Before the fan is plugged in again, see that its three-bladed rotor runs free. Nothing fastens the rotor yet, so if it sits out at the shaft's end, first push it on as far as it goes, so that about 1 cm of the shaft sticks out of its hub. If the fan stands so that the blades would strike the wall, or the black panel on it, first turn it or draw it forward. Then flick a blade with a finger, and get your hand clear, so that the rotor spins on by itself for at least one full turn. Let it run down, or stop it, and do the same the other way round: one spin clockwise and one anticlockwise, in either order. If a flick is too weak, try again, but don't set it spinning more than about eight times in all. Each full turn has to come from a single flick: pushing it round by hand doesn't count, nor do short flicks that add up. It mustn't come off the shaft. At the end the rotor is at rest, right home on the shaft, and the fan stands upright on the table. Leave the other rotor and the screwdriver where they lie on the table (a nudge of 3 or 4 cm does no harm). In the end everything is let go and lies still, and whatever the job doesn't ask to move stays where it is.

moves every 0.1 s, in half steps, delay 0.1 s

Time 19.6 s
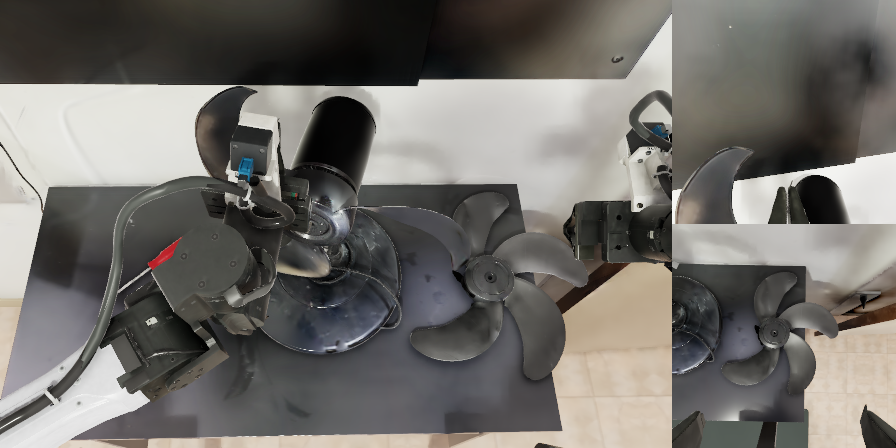C563 R586654327498588547600500505092 L487615336516492598599502484000

L492498412
L489514448496498505500
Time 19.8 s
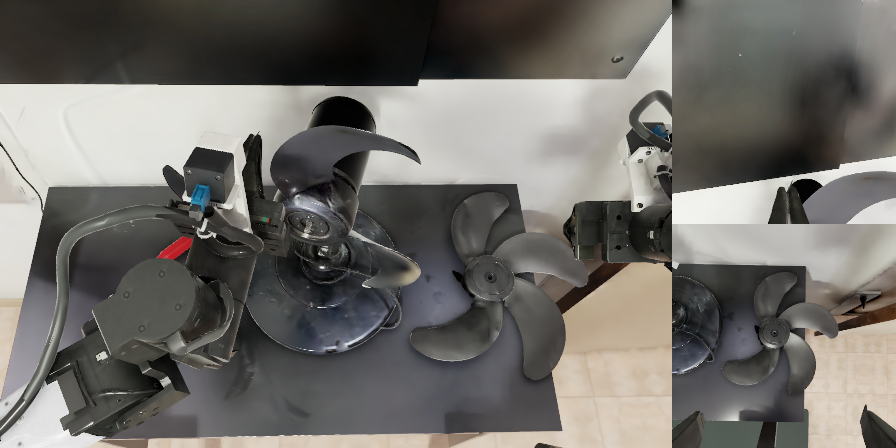C563 R586654327498588547600500505092 L486610326522490597598499478000

L482510471497494503500
L479506485498492501500
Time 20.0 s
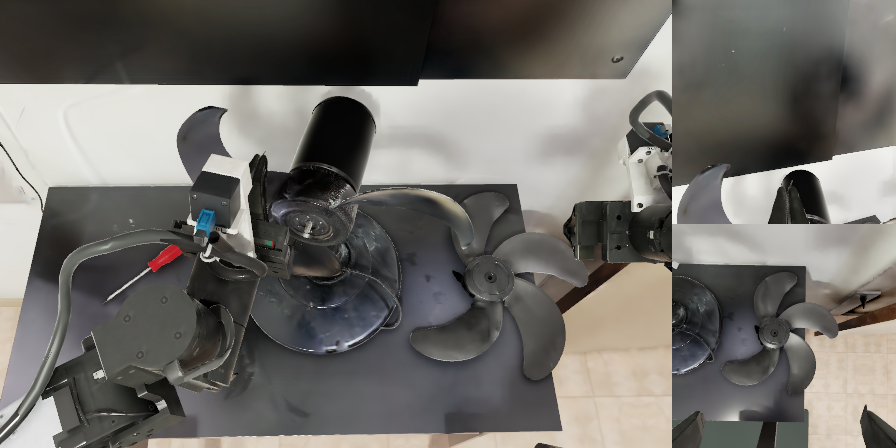C563 R586654327498588547600500505092 L486611324521491597598500479000

L483506486
L486504485
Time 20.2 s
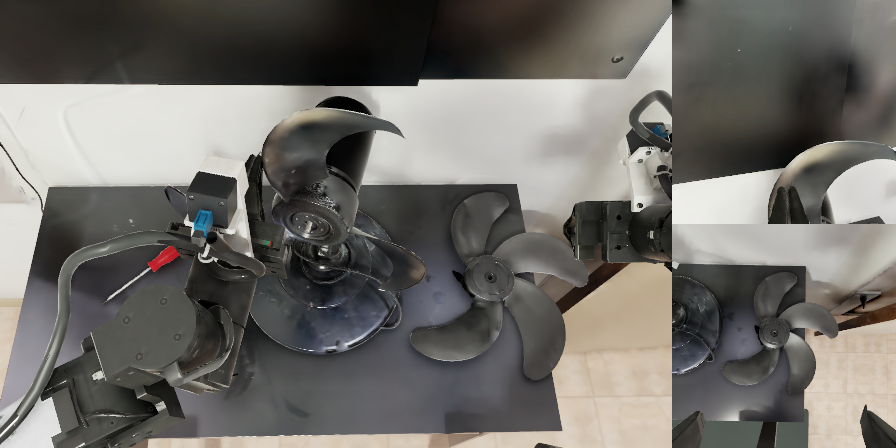C563 R586654327498588547600500505092 L485611324520492598598500480000

L488504486
L488500490
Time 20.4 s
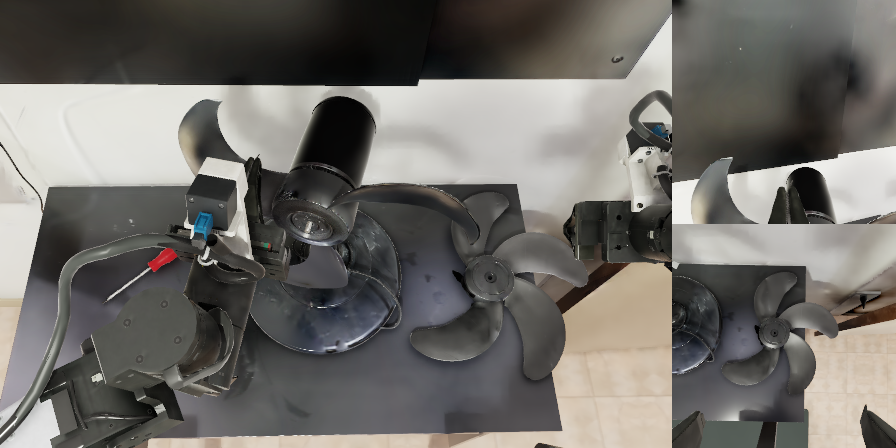C563 R586654327498588547600500505092 L485611323519492598598500480000

L493500496
L499502498
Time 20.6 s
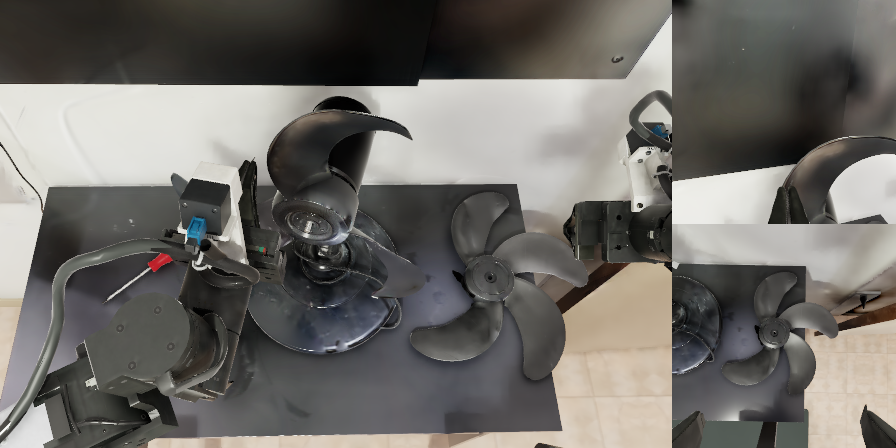C563 R586654327498588547600500505092 L483611322518492598598500482000

L502504499
hold
